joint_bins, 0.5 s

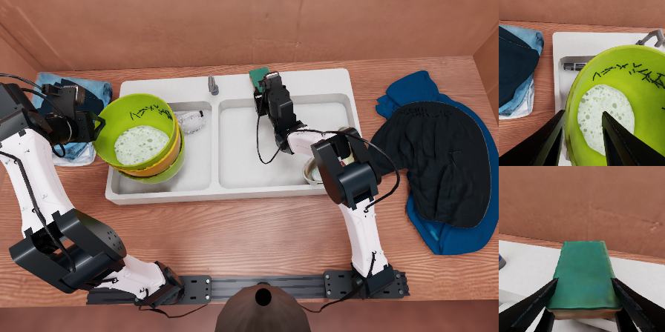R joints 25 136 82 36 10 2, 591 -21 100, 93 23 -29, 24 -97 2, 55. L joints 34 100 95 -57 29 30, 392 415 260, 62 -18 -77, -11 -98 13, 35. Camera 3 19 887, 38 2 -93, -3 -100 -4

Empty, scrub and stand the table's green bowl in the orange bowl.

128 136 130 135 129 127 40 143 93 103 109 145 165 101
